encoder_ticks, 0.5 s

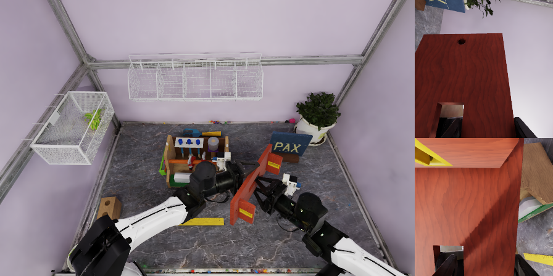R joints 33 54 23 22 -10 95, 274 -96 212, 73 66 -15, -18 -3 -98, 54. L joints -45 88 54 32 23 -99, 291 -80 277, 36 -93 -4, 19 3 98, 45. Camera -60 60 872, 64 1 -77, 0 -100 -2
2427,2665,2307,2300,1937,3126,54,1538,3046,2658,2408,2315,918,45

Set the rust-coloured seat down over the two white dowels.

2413,2591,2273,2253,1922,3123,52,1538,3042,2655,2415,2317,918,30
